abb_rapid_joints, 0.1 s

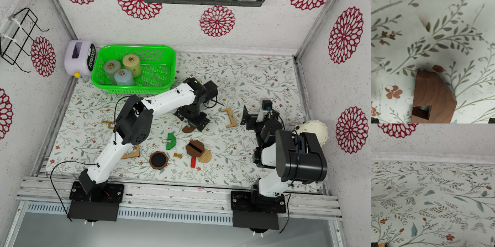R joints -3 91 9 71 -7 -1, 355 -304 118, 98 6 -18, 7 -100 1, 93. L joints -48 142 123 -75 1 -16, 309 -41 31, -3 3 -100, -53 -85 -1, 93. Camera -164 -44 912, 48 3 -88, 6 -100 0
T_ROB_R: MoveAbsJ [-3.2,91.4,9.1,71.0,-6.9,-1.2], vmax, fine, tool0;
T_ROB_R: g_MoveTo 93.4;
T_ROB_L: MoveAbsJ [-47.6,142.0,123.1,-74.9,1.0,-15.6], vmax, fine, tool0;
T_ROB_L: g_MoveTo 92.6;

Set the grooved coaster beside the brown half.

T_ROB_L: MoveAbsJ [-49.1,138.6,122.3,-76.6,1.5,-30.0], vmax, fine, tool0;
T_ROB_L: g_MoveTo 92.9;
